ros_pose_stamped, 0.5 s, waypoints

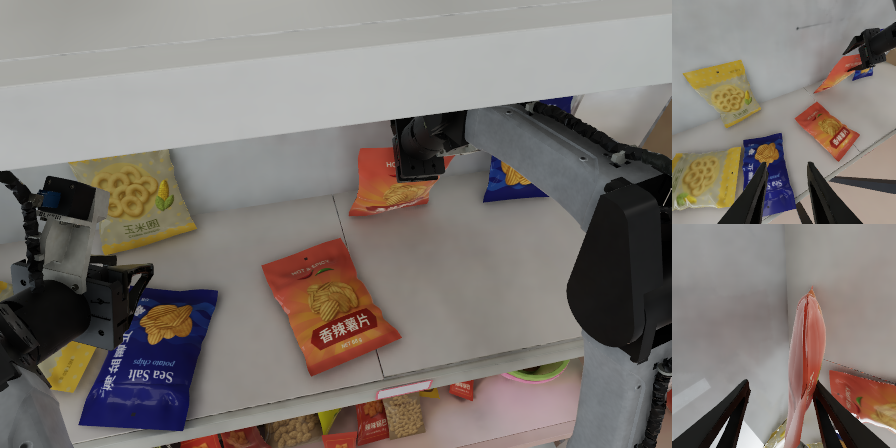R 493 -85 180, 58 10 -81, -81 -4 -58, 64. L 233 265 278, 80 -29 -52, -33 -94 1, 40. Camera -63 69 682, 64 -5 -76, -8 -100 0
right_pose: {position: {x: 0.4932, y: -0.0854, z: 0.1802}, orientation: {x: -0.695, y: 0.650, z: -0.186, w: 0.244}}
right_gripper: {position: 0.0642}
left_pose: {position: {x: 0.2325, y: 0.2653, z: 0.2778}, orientation: {x: 0.861, y: -0.146, z: 0.480, w: 0.085}}
left_gripper: {position: 0.0405}

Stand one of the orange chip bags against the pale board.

right_pose: {position: {x: 0.5482, y: -0.0760, z: 0.2142}, orientation: {x: -0.648, y: 0.560, z: -0.330, w: 0.396}}
right_gripper: {position: 0.0688}
left_pose: {position: {x: 0.2324, y: 0.2650, z: 0.2778}, orientation: {x: 0.861, y: -0.147, z: 0.480, w: 0.086}}
left_gripper: {position: 0.0401}
